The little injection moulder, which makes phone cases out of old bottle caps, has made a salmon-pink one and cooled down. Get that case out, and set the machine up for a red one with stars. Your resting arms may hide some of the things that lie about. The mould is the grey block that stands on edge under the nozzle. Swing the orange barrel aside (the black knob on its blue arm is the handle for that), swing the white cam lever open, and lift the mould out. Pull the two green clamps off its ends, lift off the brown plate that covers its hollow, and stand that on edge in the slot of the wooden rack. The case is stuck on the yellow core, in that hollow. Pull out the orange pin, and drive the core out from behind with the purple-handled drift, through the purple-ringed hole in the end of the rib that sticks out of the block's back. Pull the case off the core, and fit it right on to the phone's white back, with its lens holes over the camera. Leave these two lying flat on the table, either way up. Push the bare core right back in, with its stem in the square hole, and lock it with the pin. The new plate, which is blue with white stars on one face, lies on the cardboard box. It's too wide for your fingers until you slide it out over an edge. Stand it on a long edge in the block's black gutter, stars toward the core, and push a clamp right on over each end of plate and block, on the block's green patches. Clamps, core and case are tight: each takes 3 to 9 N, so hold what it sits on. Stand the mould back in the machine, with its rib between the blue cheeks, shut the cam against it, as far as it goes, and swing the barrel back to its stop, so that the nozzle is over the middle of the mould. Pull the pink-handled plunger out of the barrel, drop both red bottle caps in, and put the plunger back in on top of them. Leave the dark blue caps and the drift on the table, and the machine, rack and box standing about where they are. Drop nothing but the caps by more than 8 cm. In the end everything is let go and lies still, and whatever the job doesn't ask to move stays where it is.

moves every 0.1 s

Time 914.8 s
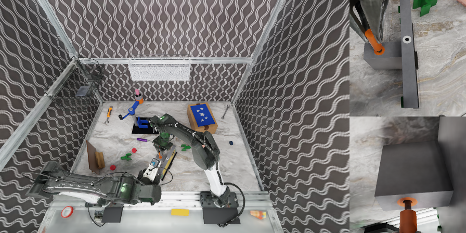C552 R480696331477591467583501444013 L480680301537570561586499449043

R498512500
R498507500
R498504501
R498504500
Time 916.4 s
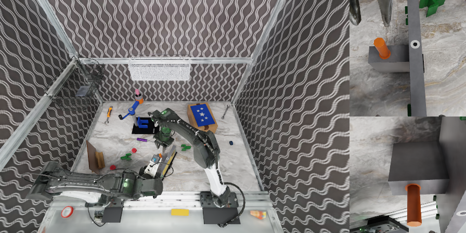C552 R482689335476592469585504447034 L480683307533573560588500452043

R536491522509492496500 L522506528492503502500
R537490528512491497500 L526503524492505501500
R540489532515490497500 L526502526492504501500
R534488526513492497500 L522501519493504500500
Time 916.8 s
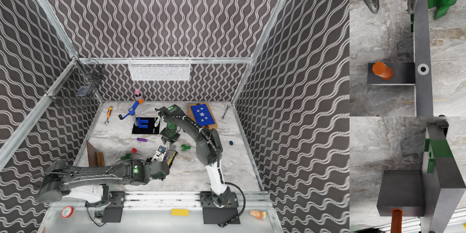C552 R492690343481594473588505453034 L484686316528579555588501453043

R534486525514491498466 L522501519493504500500
R536485526515490498466 L522501522493503500500
R540484530517490498487 L524502529493502500500
R535485527515492498500 L519502522494502500500
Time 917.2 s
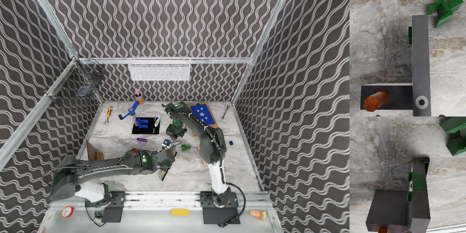C552 R500690350483596479591507460000 L488687323526583550589501454043

R534486528516491497500 L513500511496503499500
R534487528516490497500 L510496502498503498500
R539486532517490497500 L508495500499503498500
R534485527515492498500 L508495501500502498500
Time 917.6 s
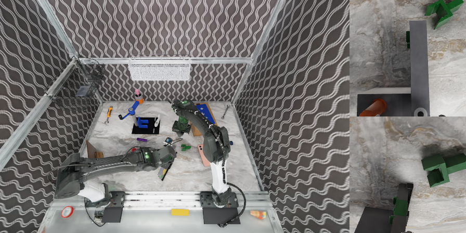C552 R511690359486598488594510468000 L490689325525584547588500452043

R535484529516492498500 L507495502
R534484529517490497500 L507495502
R538484533518489497500 L506496502
R532484528516492497500 L503498501
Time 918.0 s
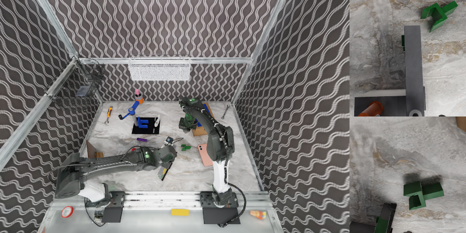C552 R520689366487599496597511477000 L492687325527584547587499451043

R533484529517492497500
R533483530517491497500
R537482534519490497500
R531482530517492497500
